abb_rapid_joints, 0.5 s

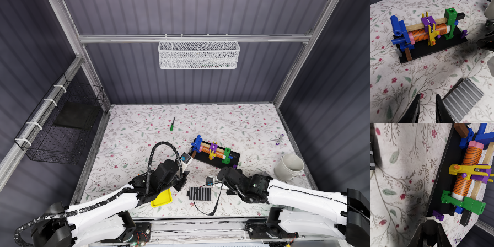R joints 58 63 34 -33 31 -40, 200 -138 92, 63 7 -77, 78 -3 63, 20. L joints -54 60 32 -10 -6 -5, 207 56 134, 55 -56 -61, -72 -70 -1, 21. Camera -123 62 872, 63 -1 -78, -2 -100 0
T_ROB_R: MoveAbsJ [58.0,62.9,33.7,-32.8,30.6,-39.6], vmax, fine, tool0;
T_ROB_R: g_MoveTo 20.0;
T_ROB_L: MoveAbsJ [-53.6,59.5,31.8,-9.8,-6.3,-4.6], vmax, fine, tool0;
T_ROB_L: g_MoveTo 21.0;

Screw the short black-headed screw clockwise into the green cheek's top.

T_ROB_R: MoveAbsJ [59.8,59.9,25.5,-8.1,47.8,-26.7], vmax, fine, tool0;
T_ROB_R: g_MoveTo 0.0;
